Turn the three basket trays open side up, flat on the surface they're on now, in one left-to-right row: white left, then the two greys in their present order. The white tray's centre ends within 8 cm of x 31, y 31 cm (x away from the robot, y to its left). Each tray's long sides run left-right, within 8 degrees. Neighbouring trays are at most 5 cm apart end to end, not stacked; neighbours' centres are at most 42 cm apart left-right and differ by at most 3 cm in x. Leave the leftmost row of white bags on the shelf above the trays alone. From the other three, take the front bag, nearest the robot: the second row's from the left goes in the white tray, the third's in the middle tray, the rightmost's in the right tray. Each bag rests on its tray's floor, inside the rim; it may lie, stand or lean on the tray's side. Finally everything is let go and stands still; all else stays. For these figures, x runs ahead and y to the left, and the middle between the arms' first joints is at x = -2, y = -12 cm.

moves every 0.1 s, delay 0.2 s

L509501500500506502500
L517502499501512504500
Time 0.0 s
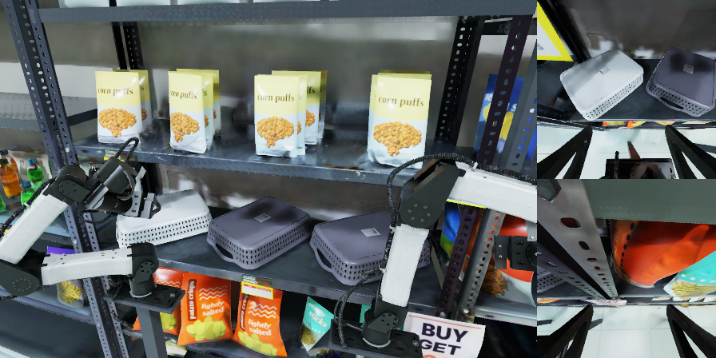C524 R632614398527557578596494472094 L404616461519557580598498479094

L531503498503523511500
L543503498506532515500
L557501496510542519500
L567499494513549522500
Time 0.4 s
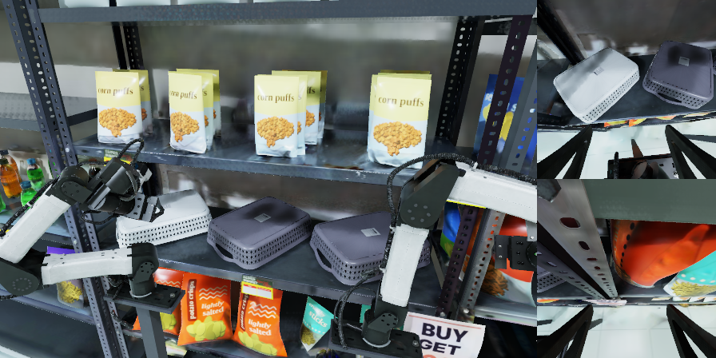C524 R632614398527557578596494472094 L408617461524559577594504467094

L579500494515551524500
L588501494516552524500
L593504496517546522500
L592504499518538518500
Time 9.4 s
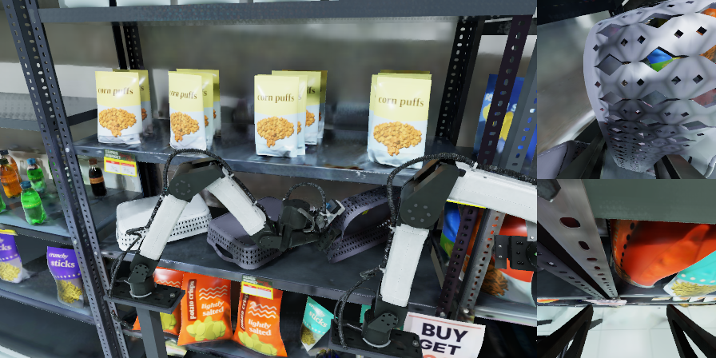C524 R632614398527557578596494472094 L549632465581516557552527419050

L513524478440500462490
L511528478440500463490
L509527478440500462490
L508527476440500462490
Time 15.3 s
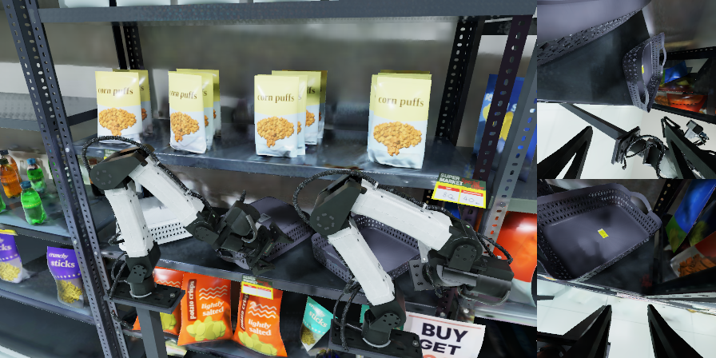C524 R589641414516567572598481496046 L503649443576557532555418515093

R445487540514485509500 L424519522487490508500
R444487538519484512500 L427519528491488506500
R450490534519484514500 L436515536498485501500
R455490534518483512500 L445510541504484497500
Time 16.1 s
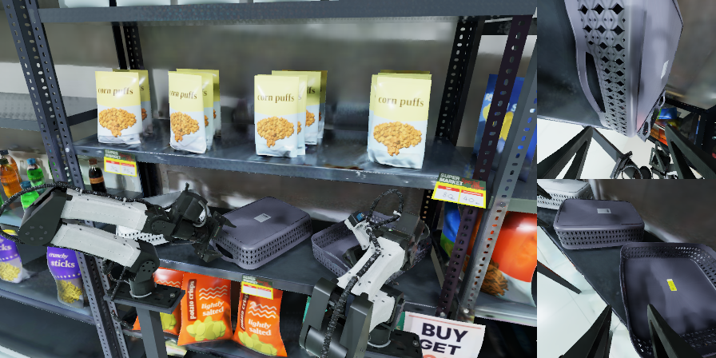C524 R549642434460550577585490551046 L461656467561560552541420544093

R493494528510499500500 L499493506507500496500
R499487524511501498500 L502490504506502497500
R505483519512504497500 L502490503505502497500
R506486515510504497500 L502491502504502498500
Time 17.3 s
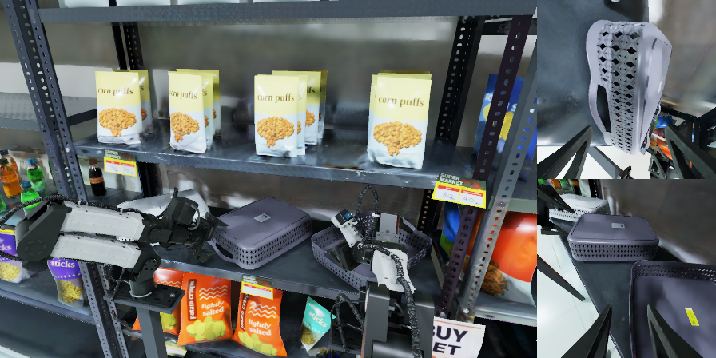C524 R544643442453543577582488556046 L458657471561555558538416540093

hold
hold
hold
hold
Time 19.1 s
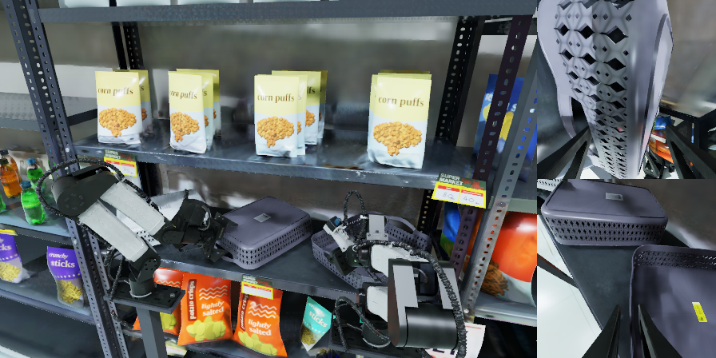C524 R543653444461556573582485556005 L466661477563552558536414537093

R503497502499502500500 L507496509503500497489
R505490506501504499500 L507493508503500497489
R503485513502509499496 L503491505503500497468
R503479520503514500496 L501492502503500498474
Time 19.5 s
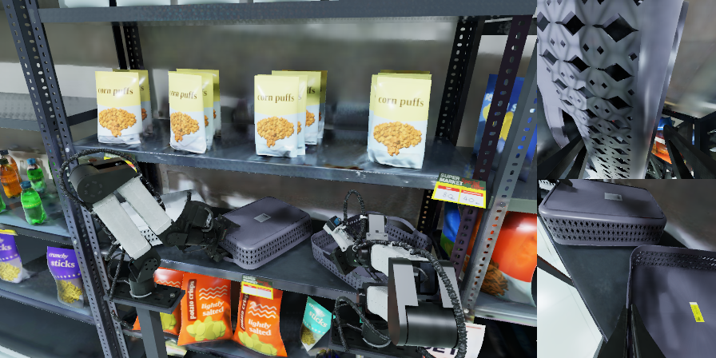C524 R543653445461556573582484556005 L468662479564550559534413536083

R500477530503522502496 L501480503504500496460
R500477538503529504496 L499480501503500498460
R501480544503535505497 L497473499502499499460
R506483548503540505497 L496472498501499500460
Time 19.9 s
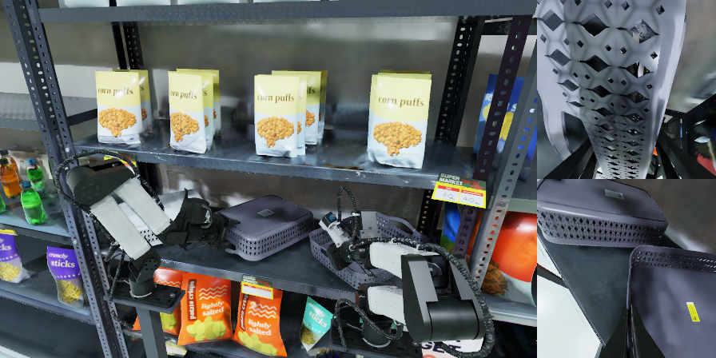C524 R539651449468557575586483549005 L470652481568538562525407528059

R514486550504543505497 L494474496500499501460
R519488549504545505497 L493476496500499501460
R524491546503545504497 L495484498500499501460
R524494541502543504497 L498485500501499500460
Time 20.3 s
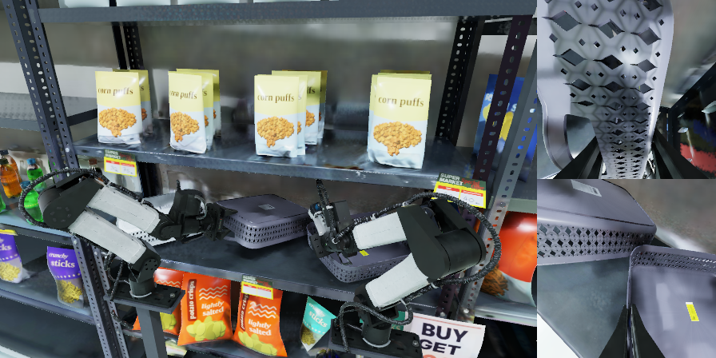C524 R534651461487559580594483528005 L469644480570533564522406525053

R524494537503538504497 L501487502501499500460
R522496532503534504497 L501487503
R520499519503527504497 L502488503
R517501509502521504497 L502488503
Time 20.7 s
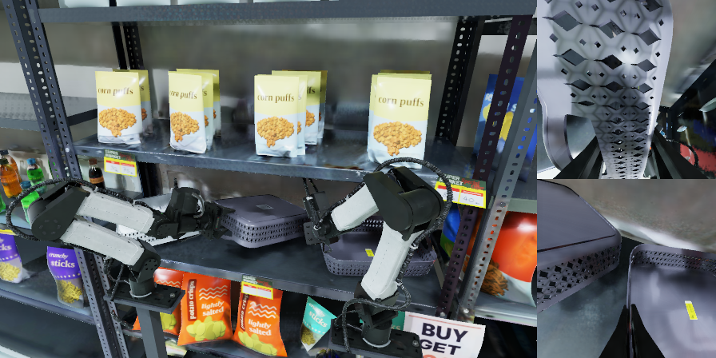C524 R538652477518559579598481492005 L468642479570534563523406525052

R513500502502515504497 L502489503
R509498502502511505497 L502489503
R506496503503509505497 L501490503
R504496504503508505497 L501491503
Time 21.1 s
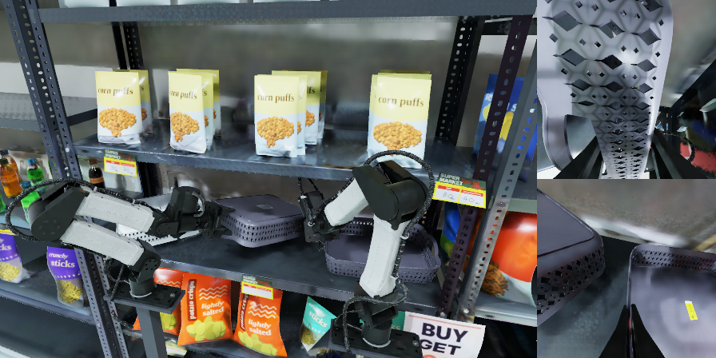C524 R541653479527558577596480482005 L468642479569534563523406526052

R504496504503507505497 L500492502
R504496504503507505497 L500493502
R503496503503506505497 L500494502
R502496503502505505497 L501495502
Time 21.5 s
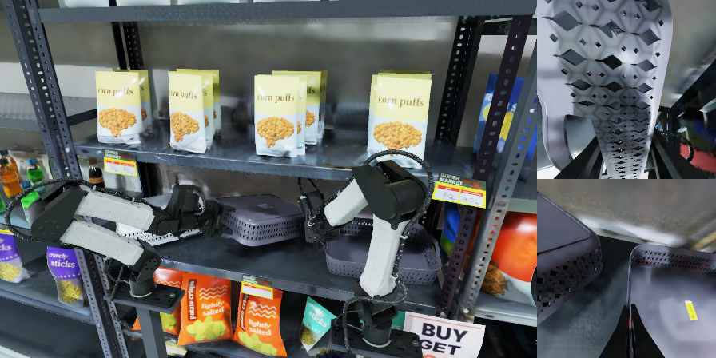C524 R541653479529558576596479480005 L468641479569535563524406526052

R501498502502504505497 L501495502
R500499502501503504497 L501495501
R500500501501502504497 L501495501
R499501501501501504497 L501496501
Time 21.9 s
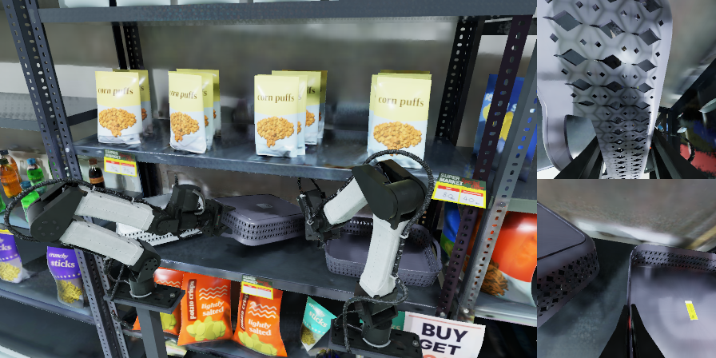C524 R542652480531557576595481475005 L468641479569535564523406526052

R499501501501500503497 L501496501
L501496501
L501496501
L501496501
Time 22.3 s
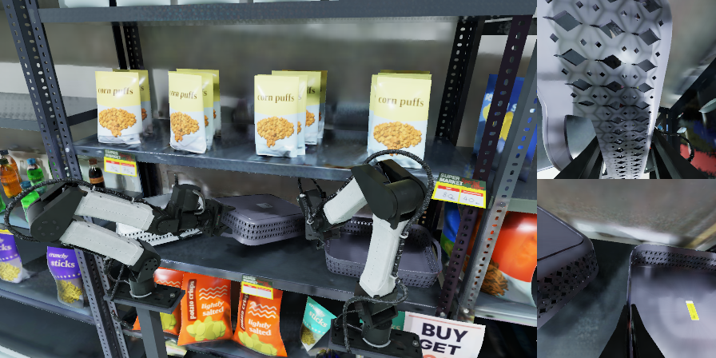C524 R542652480531558576595482474005 L468641479569535564523406526052

L501496501
L501496501
L502496500
L502497500
R498501500 L501497500
R498501500 L501497500
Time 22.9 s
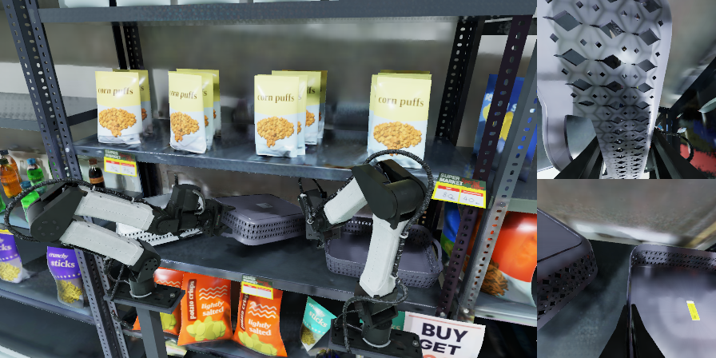C524 R542652480532557576595483473005 L468640479569534564523406525052

R498501500
R498501499
R498501499
R498500500
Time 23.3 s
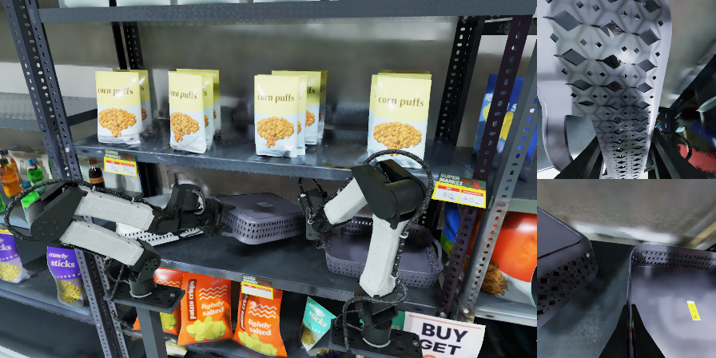C524 R542652480531557576595483473005 L468640479569533564523406525052

hold
hold
R499499500500500500538
R499499500500500500538
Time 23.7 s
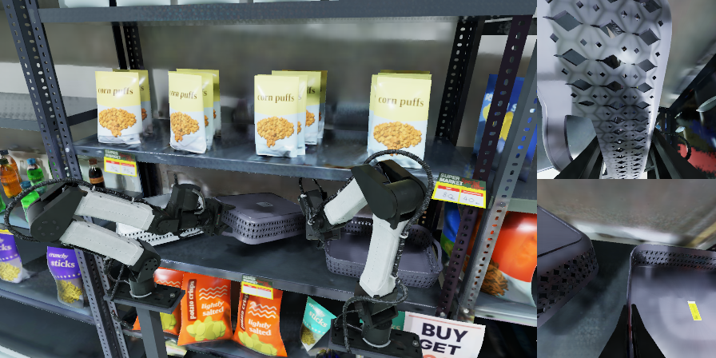C524 R542652480531557576595484473005 L468640479569533564522406525052

R502499499498499495524
R506501496496498490500
R506501496495497488500
R506501496495497488500
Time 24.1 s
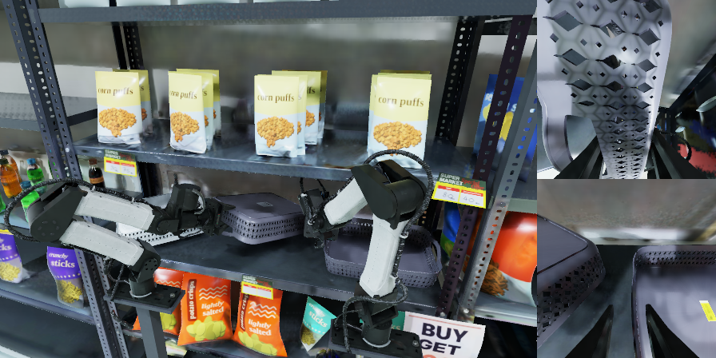C524 R540651481526558577596495471041 L468640479569533564522406525052

R506498497497497489500 L500498501501500499490
R505494498499498491500 L500496501
R502488497503497492500 L502494503505500501490
R500483494506497492500 L504493504509501503490
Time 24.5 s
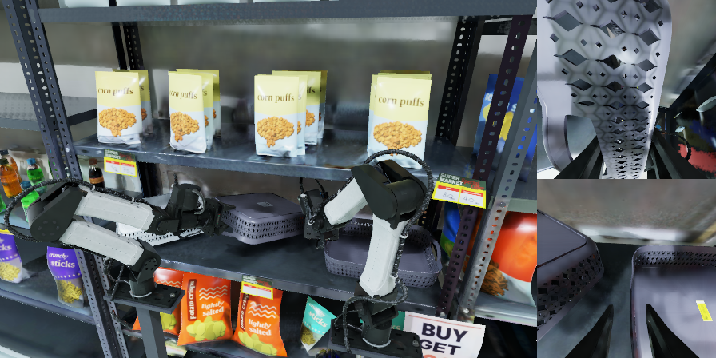C524 R541652481527558577596491473042 L468640479569533564522406525052

R499471491511497490500 L508490504518502509490
R496459490516497490500 L511487504526503515490
R492456484516495485500 L514483502535503522490
R491459476514495480500 L515478503542503526490
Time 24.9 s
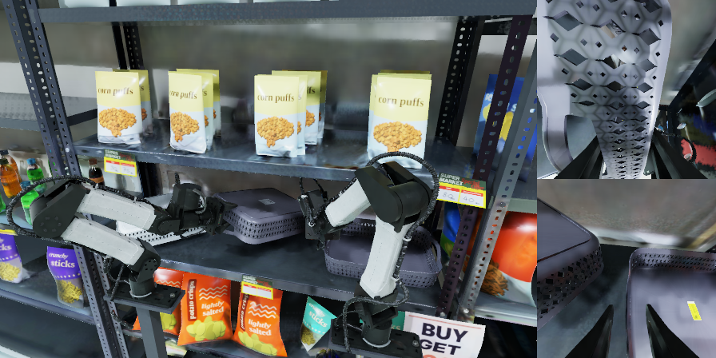C524 R541649478529554579596486474042 L470638480569530565527405515052

R485463464511492473500 L516477503547501531490
R482465455510490468500 L516476503549499535490
R478461448512488465540 L516480501549497539490
R479459443512487463540 L515484501549495541490
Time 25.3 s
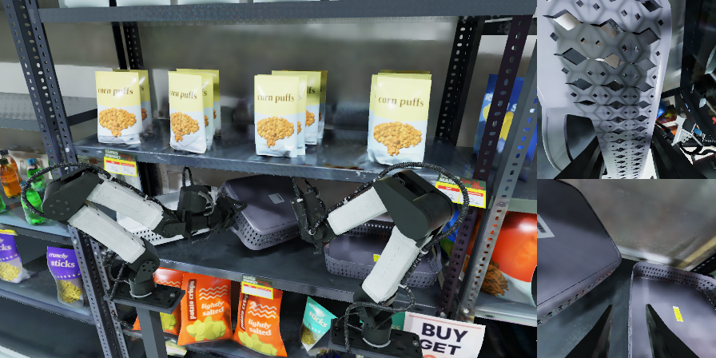C524 R534639470527537589595474483042 L476634480569522569550417477051

R480452443513487464532 L513492500547494545490
R481447444514487465514 L511499500545492547490
R484445446513486467507 L510504499542492550490
R486444448512485468500 L510507500540491551490
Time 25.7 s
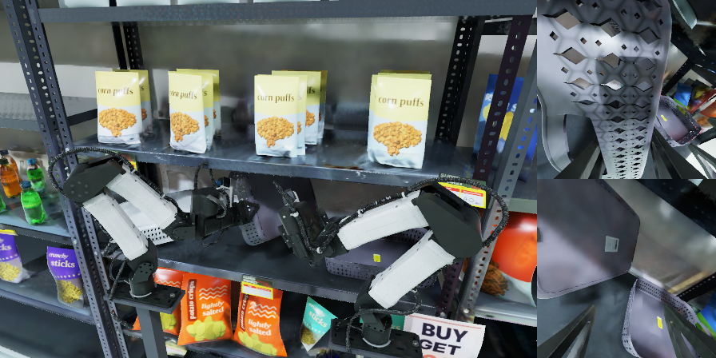C524 R521626452512517598587451498090 L483628479564514576574461445051

R489439455510482472500 L508511500538491553490
R490433462509479477500 L506515500537492555490
R499428476508480482500 L503522498534491557490
R506427487509482484500 L501528497532491559490
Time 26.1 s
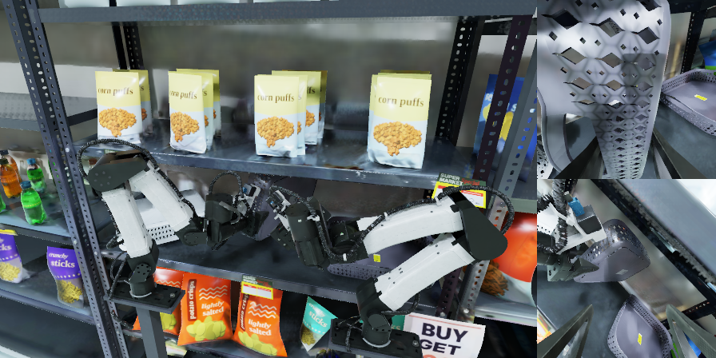C524 R514609434489504599574433510093 L490625477556510582579522443051

R512427498511483488500 L499537493529490561490
R514426503512482492500 L495543491528489562490
R518429509514485496500 L491545489525489557490
R518431511515486499500 L488545489523489553490
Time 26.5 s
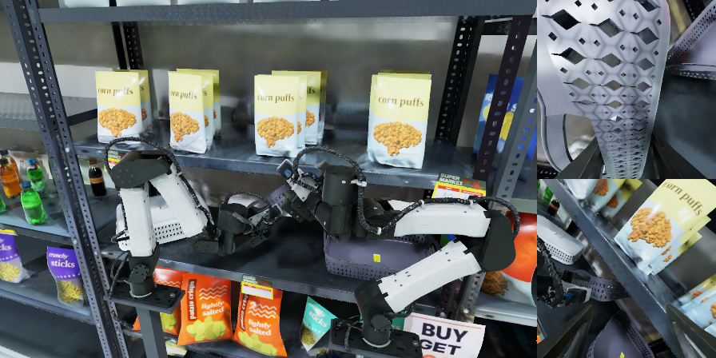C524 R519584431475496597570430516093 L496629472548509588555575463051

R518439511516489500500 L485541492519490543490
R517443509516490501500 L484538494515490535490
R517448504515490502500 L482536499510492525490
R517449501514490503500 L482535502507493519490
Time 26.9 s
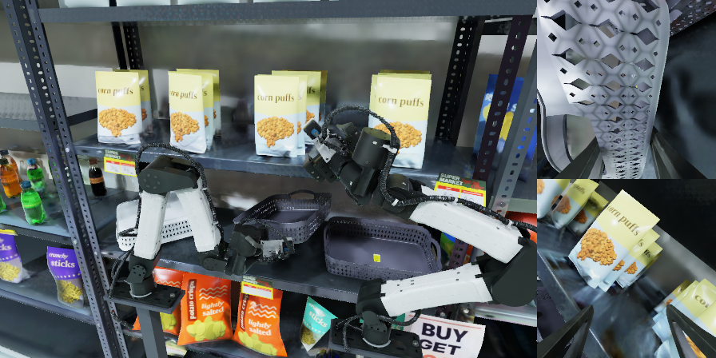C524 R532563439477483596574433505093 L499640466540509591516597484051

R515452499513491504500 L482529504504494514490
R512455499511491503500 L483524504503495512490
R511460500508491503500 L485516504502496510518
R513462500506492503500 L485514503502496510518
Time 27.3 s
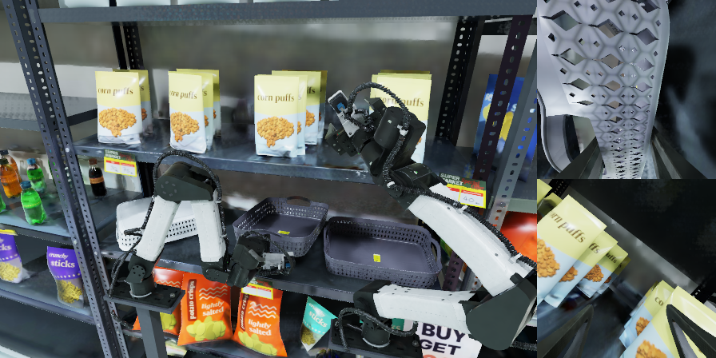C524 R546547442487467594577437489093 L499647465536508593505599490051

R514465497503492504500 L481518501502497511516
R514468496502492504500 L476523499502498513500
R515473495498493506500 L477527493500503515500
R516478495495493508500 L476532489499506517500
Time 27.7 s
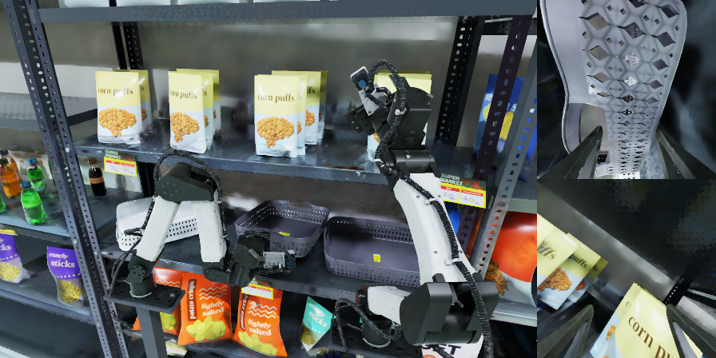C524 R558534444498460592579443477093 L499645465535506594509599490067

R516485494492493512500 L475534487497509518500
R517492494489493515500 L476534486495511517500
R514504493485492521500 L474532486494512518500
R513512493482492526500 L472531485494512518500
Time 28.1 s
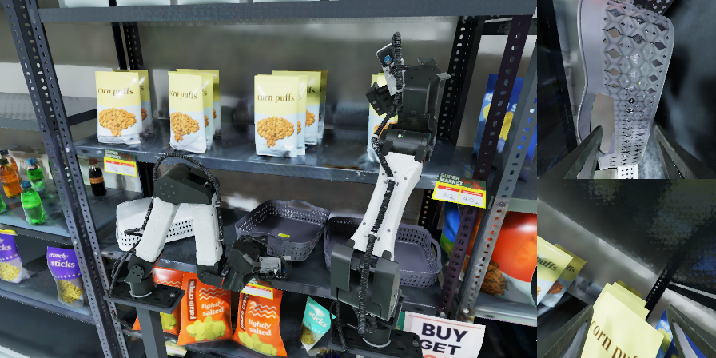C524 R570525441509461591581449470093 L497647460541508591506599489067

R509524493480490532500 L472526481496510517500
R506531494480488537500 L472523478498509516500
R502537496482484539500 L474523481501507517500
R498537497485482538500 L473527488503505520500
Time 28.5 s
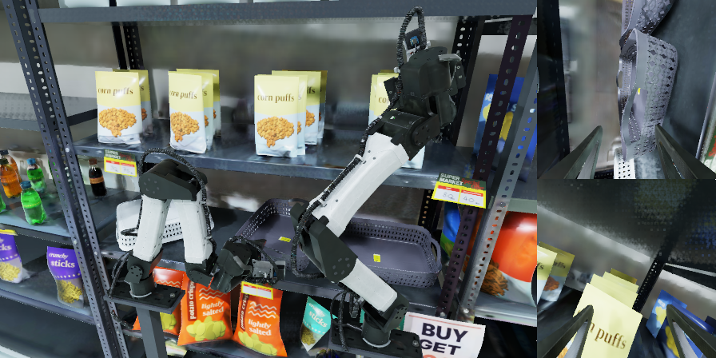C524 R578525436521476595589464471093 L496646453552512585506598483067

R498531498490485531500 L472530499504501521500
R498523499494488524500 L471531506505499520500
R494514500497491515500 L472530509505498519500
R492508500498493509500 L472529510505498519500
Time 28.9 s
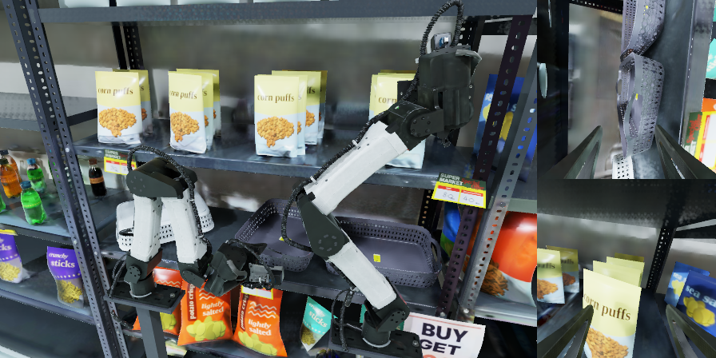C524 R582533434519496598598494481093 L497645447558513580505598480067

R492504500498495505500 L472529510505498519500
R494503500499496503500 L472529510505498519500
R495502500499497502500 L475526509505498517500
R497504500499497502500 L482519507504498514500
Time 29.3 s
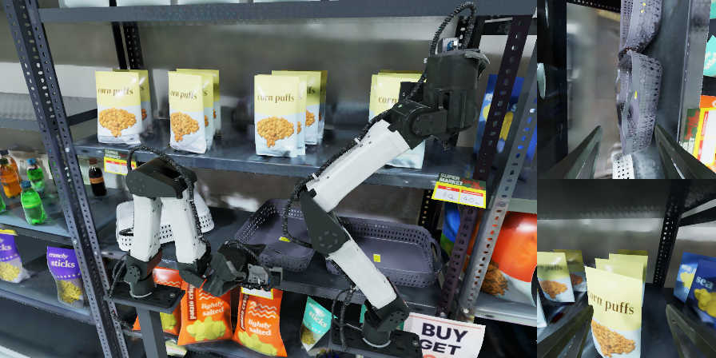C524 R581533434516498599599500484093 L494647447557515580501598481067

R498503500 L489514504503499511500
R499502500 L492511503503499509500
L494508502502500507500
L495506502502500506500
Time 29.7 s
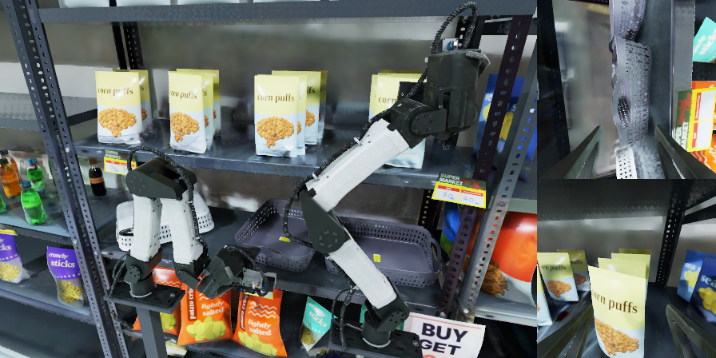C524 R580534434514498599599502486093 L491650448555517581495598483067

L497504501501500504500
hold
hold
L501498500
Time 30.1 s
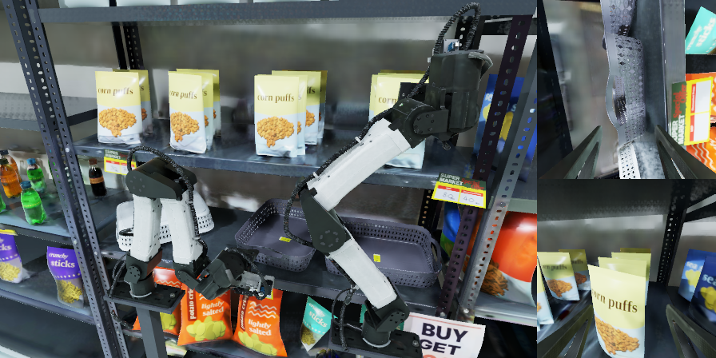C524 R580534434513499599599503487093 L490652449554519582489598484068

L502498500
L502498500
L502499499
L502499499
L502499499
L502499499
L502498499
L502499499
L502499500
L502499500
L502499499
R506502503499502500500 L499498500
R512504505498503500500 L497498502498500499500
R509506513496500500500 L492495507494499497500
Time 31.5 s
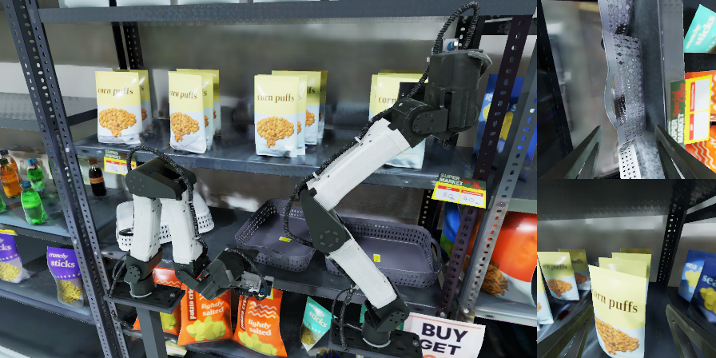C524 R580534434513499599599502487093 L490653449554519582488598485068

R507509519495497500500 L486493510491498496500
R503507525496493500500 L476495516488496496500
R502505527497493499500 L470498519487495497500
R500504527498491499500 L463504523486494498510
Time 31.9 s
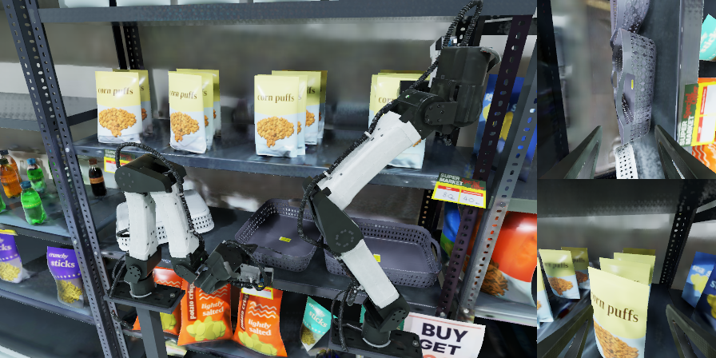C524 R580534438506501600600500494093 L489647451554519582498598478068

R497502527499490499500 L460508526485492499510
R494501518500492499500 L455512530483490500522
R491500510500494499500 L453514531481488499517
R491497502501498497460 L448518533478486498509
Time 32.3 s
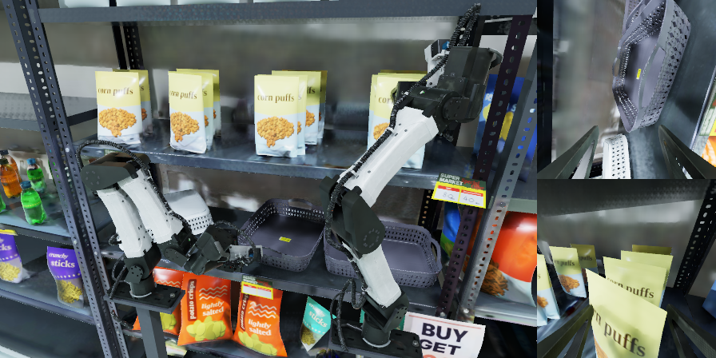C524 R580536446492505600600503508093 L479641460549524583513593465081

R491496498501500497460 L445521534476485497500
R488496495502501497460 L442520534476483493500
R485497493501501497460 L442517532476482490500
R485498492501502498460 L444515526477483487500
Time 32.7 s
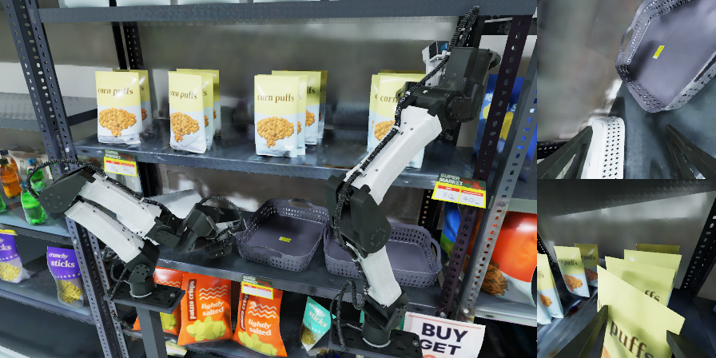C524 R579537447489505599599504511044 L459637477533534588540579454093

R486499491500503498474 L447512522479484484500
R490500494500504499484 L452508516482486481500
R491500495499506500486 L457503513486487479500
R487496494500507500486 L460499509490488477500
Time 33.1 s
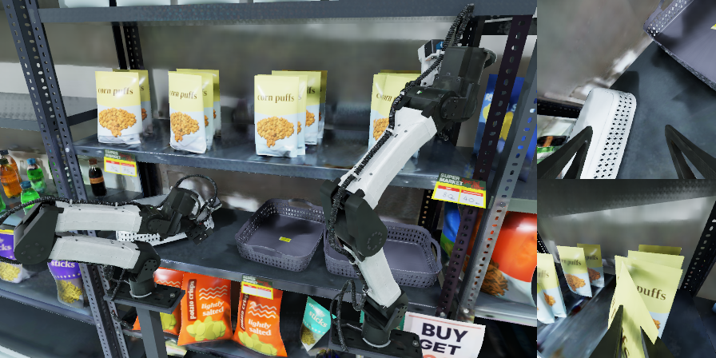C524 R576536445490505599599503510015 L438638488516542589565563458093

R484492493500508500486 L463496507493489476500
R482490492501506499490 L464488508498489475500
R482489491501505499490 L464482509503490475500
R488490492502504499490 L463482508505490476500
